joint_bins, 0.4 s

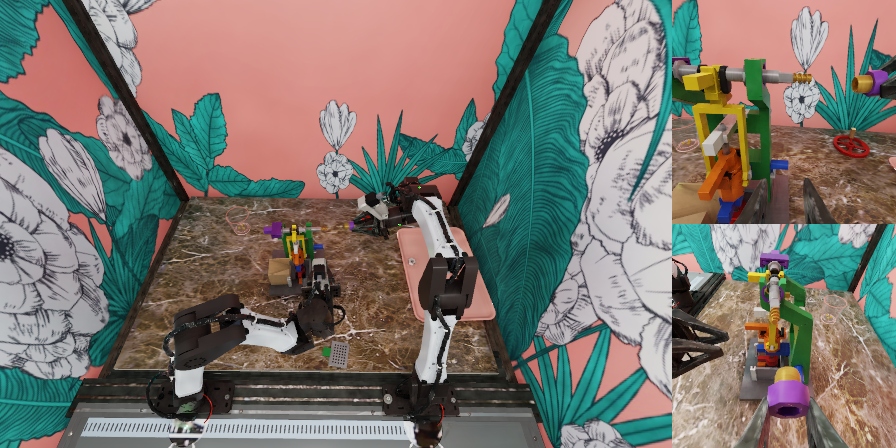R joints 4 119 115 -80 -69 -88, 401 -124 257, -2 94 -35, 100 5 7, 25. L joints -69 112 52 69 -73 6, 304 -26 197, 100 8 4, 7 -100 5, 27. Camera -122 -60 910, 63 -1 -78, 1 -100 2

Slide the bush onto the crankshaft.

132 125 130 131 128 132 0 128 130 130 129 128 130 76
